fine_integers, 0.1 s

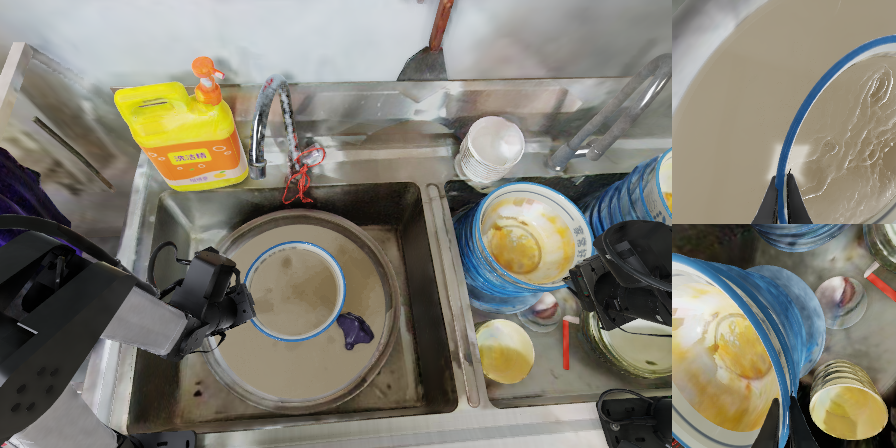R 211 -301 246, 39 -2 -92, -87 -34 -36, 5. L 238 254 98, 31 -30 -90, 24 -90 38, 4. Camera 64 119 846, 41 -6 -91, -6 -100 4
21149,-30127,24607,-23644,16579,-4958,538,23805,25412,9796,27332,4176,3833,449

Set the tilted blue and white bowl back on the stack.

21183,-30151,24987,-23574,16667,-5182,1986,22841,25385,9429,27454,4109,3390,0
